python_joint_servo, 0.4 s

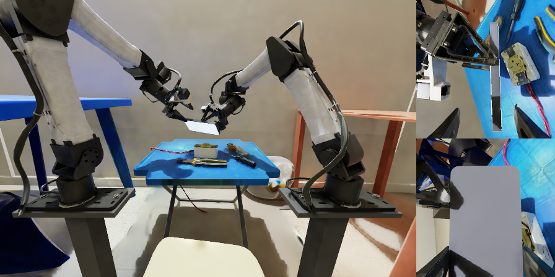R joints 27 125 103 -63 -54 -19, 329 9 136, -31 76 -57, 61 -30 -74, 77. L joints -20 85 63 -30 35 101, 325 89 188, 29 -72 -63, -60 38 -70, 60. Camera -306 0 247, 97 0 -26, 0 -100 0
right.servo_j([0.464, 2.184, 1.803, -1.096, -0.948, -0.330])
right.gripper.move(0.077)
left.servo_j([-0.348, 1.479, 1.104, -0.517, 0.615, 1.762])
left.gripper.move(0.060)

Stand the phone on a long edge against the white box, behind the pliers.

right.gripper.move(0.067)
left.servo_j([-0.406, 1.535, 1.063, -0.430, 0.548, 1.683])
